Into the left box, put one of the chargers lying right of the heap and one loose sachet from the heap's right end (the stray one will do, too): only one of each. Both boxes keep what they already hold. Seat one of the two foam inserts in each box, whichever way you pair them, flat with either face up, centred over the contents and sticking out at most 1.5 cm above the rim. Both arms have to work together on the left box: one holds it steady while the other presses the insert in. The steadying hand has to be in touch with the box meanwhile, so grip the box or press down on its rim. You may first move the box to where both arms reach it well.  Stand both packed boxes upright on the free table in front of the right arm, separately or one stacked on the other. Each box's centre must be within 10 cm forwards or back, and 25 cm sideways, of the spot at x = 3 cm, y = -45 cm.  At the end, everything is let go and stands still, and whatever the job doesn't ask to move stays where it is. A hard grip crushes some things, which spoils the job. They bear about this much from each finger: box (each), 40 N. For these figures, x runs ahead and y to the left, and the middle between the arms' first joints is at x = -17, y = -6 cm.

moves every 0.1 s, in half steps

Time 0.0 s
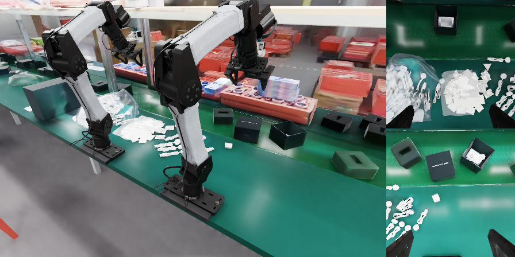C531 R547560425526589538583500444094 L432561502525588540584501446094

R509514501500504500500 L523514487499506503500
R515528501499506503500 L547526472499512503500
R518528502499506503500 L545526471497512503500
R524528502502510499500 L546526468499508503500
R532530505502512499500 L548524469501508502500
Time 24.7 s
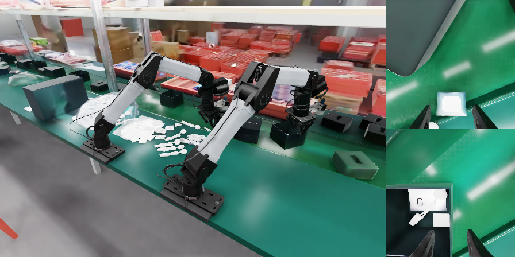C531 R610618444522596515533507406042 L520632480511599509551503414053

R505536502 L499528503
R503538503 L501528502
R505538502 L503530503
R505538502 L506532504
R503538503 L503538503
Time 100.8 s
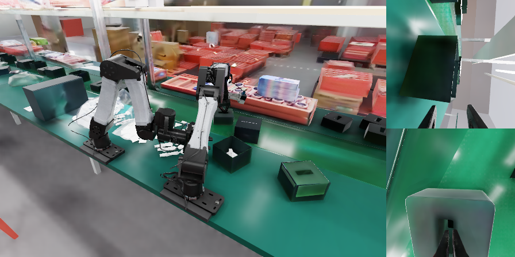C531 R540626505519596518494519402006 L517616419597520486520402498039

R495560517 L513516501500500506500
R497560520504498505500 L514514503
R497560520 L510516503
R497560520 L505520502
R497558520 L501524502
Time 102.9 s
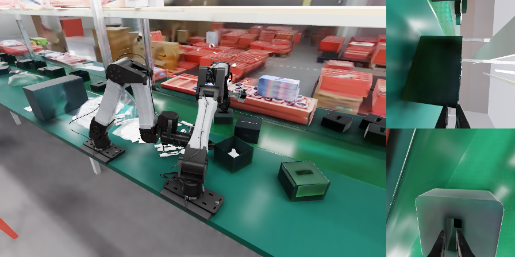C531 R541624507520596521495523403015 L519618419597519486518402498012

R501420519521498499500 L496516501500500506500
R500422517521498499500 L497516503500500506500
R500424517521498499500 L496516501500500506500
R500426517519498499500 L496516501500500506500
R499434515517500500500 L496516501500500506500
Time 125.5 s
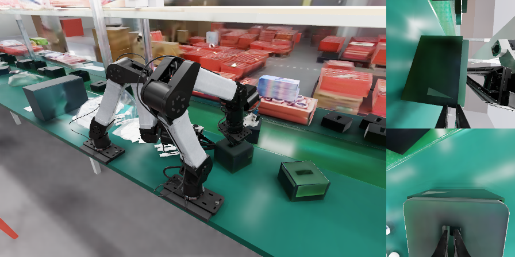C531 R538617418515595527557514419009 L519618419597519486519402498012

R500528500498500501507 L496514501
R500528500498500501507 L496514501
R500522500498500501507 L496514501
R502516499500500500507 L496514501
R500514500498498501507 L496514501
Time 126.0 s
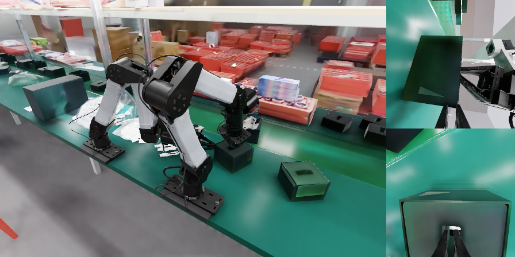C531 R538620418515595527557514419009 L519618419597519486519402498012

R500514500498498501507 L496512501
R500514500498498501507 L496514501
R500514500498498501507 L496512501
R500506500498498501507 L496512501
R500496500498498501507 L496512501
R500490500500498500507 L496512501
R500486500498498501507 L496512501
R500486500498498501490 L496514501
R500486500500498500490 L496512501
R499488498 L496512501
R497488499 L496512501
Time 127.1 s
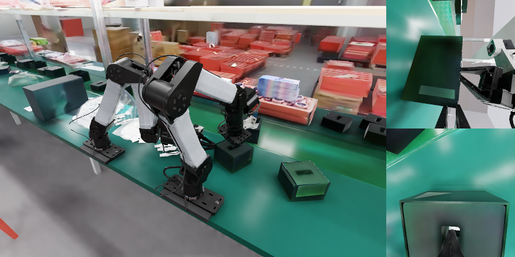C531 R539620418516595527557514419000 L519618419597519486519402498012

R497488499 L496514501
R500500500500500500500 L496514501
L496514501
L496512501
L496514501
R499490498 L498502501501500504511
R499476498 L500490500500500500511
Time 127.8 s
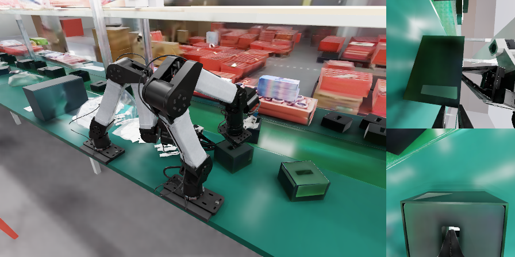C531 R539619418516595527557513419000 L519619419597520486520402498020

R498464501 L500480500500500500512
R497456499 L502466499499500496506
R493454494497500499514 L500458500
R490452489495502498509 L502450499498500490500
R489452487490502497517 L496446500498500488500
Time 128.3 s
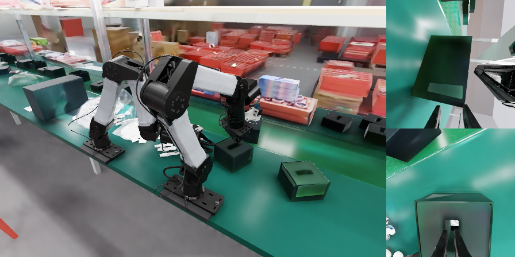C531 R540611419518595527557512419012 L518620419595526486526404497029

R486452486490504495509 L492440501497500486500
R487454483488506496519 L475426503498500482509
R486454480486506497513 L465412504497500480509
R488458479488506496518 L461398504495500476518
R489466481488506496512 L481360501494500462514
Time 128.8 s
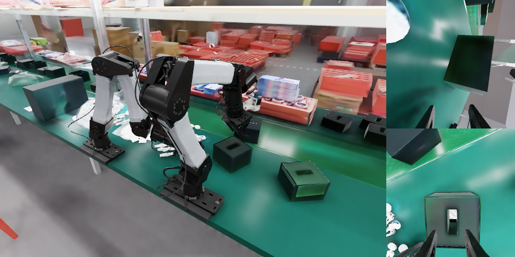C531 R539602418523595522556506418039 L506626421590542487541409494047

R489482481491506499506 L509346497493500451508
R489484483491506499500 L515350494492500450500
R493484486493504498500 L512362493491500452500
R494482489 L511364494491500452500
R495482491497502499507 L517358494492500450508
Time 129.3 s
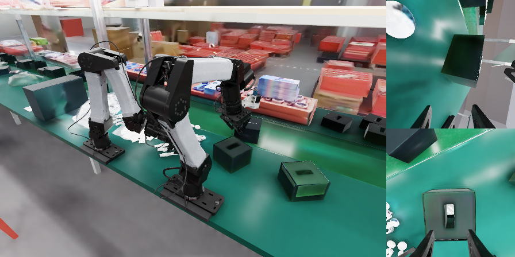C531 R539600417524595518555502416044 L501622422590542487542409494053

R495486491497502499507 L521356494491500448508
R495486491 L519358495492500450500
R495486491497502499500 L519360493492500450500
R495484493 L519360493492500450500
R495482493497502497500 L519362493492500450500
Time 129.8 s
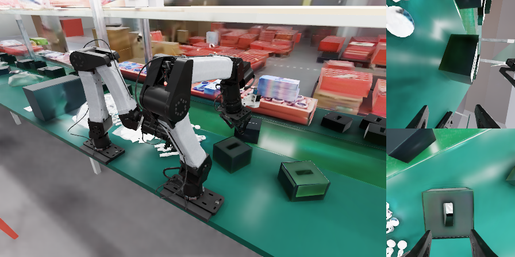C531 R538599417525595517555501416049 L499619422590542487541409494059

R495486493 L521366494492500450500
R495490493 L528368494492500450500
R495492491 L531370493492500450500
R495492493 L533370492492500450500
R495492493 L533368492491500448500
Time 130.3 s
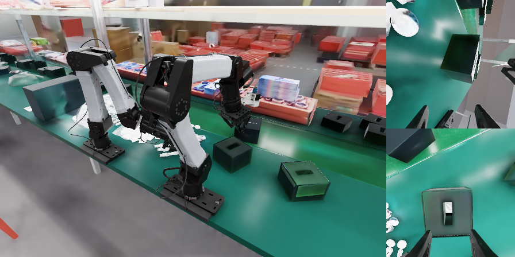C531 R538598416526595516554499416049 L497618423590542487542409494059

R496492495 L535366491491500446500
R497494497 L533374492492500450500
L531390493492500454500
L528408494493500462500
L523422494494500466500
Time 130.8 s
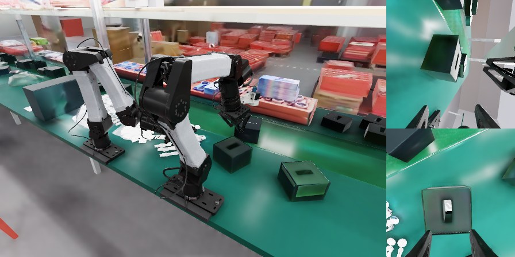C531 R538597416526595516554499416049 L500609422594531487531405496059

L517436494494500472500
L513448495496500478500
L509460497496500482500
L506470498497500486500
L504482499499500492500
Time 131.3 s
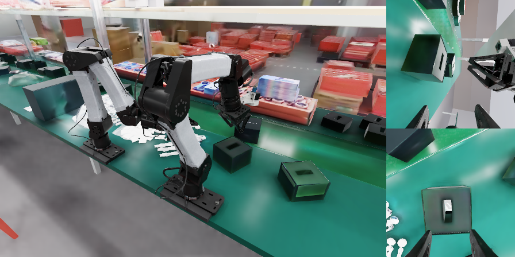C531 R538597416526595516554499416049 L502603422597522487521402498059

L500492500
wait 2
L500504500
L500506500
L500506500
L500506500
L500506500
L500506500
L500506500
L500506500
L500506500
L500506500
L500506500
L500504500
L500504500
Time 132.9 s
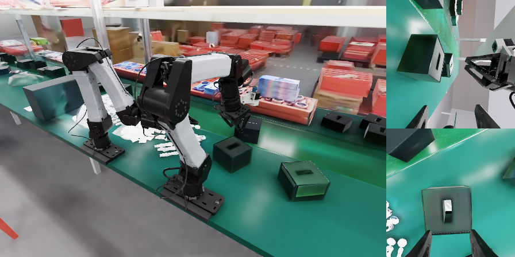C531 R538597416526595516554499416049 L502602422597520487520402498059

hold
hold
hold
hold
hold
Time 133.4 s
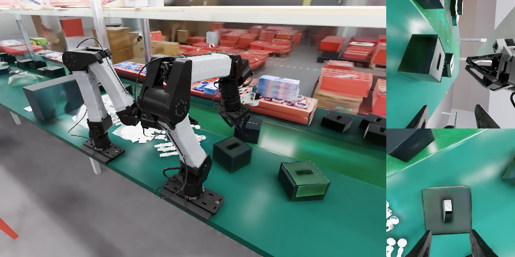C531 R538597416526595516554499416049 L502602422597521487521402498059

done
